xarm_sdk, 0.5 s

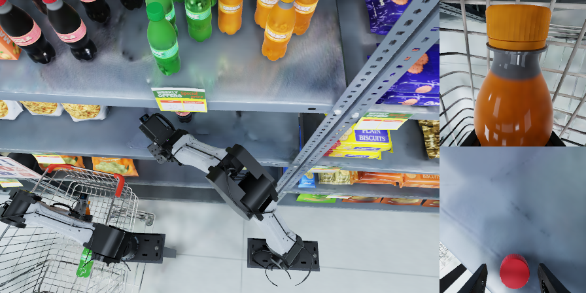R 322 160 19, 35 33 -88, 69 -72 0, 54. L 105 563 -365, 10 27 -96, -4 -96 -28, 53. Camera -29 -44 910, 37 2 -93, 4 -100 0
right.set_servo_cartesian([322.4, 159.7, 19.4, 179.7, -28.4, 43.9])
right.set_gripper_position(483)
left.set_servo_cartesian([104.6, 563.3, -365.2, -163.7, -5.0, -4.1])
left.set_gripper_position(473)

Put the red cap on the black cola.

right.set_servo_cartesian([322.5, 157.8, 17.8, 179.6, -28.2, 43.8])
left.set_servo_cartesian([106.6, 565.5, -365.2, -163.2, -5.4, -4.4])
left.set_gripper_position(359)
